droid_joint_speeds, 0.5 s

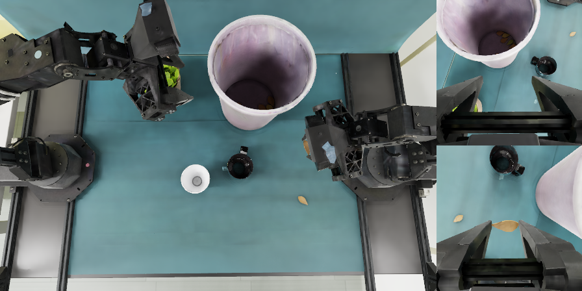R joints -2 -31 28 0 70 -17, 10 -198 258, 2 39 -92, 96 24 12, 33. L joints 15 -12 -3 0 64 0, 111 64 375, 18 -64 -74, -96 -27 -1, 63. Camera -117 5 848, 22 -1 -98, 0 -100 1

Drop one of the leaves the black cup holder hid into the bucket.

[-0.49, 0.28, -0.56, 0.01, 0.11, -0.01, 1.00, 0.00, 0.00, 0.00, 0.00, 0.00, 0.00, 0.00]
